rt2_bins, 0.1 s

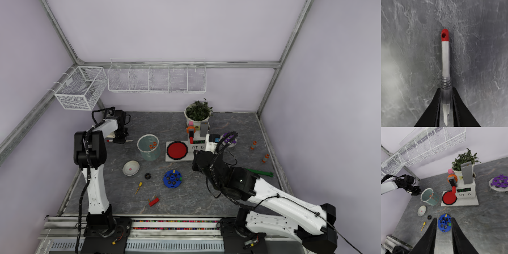R 223 -98 302, 84 33 -43, 14 -90 -42, 27. L 480 371 28, 22 25 -94, 98 -4 21, 18. Camera -132 -64 886, 64 0 -77, 0 -100 0

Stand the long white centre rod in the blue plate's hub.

0 133 130 126 128 128 129 179 122 116 146 125 121 109 255
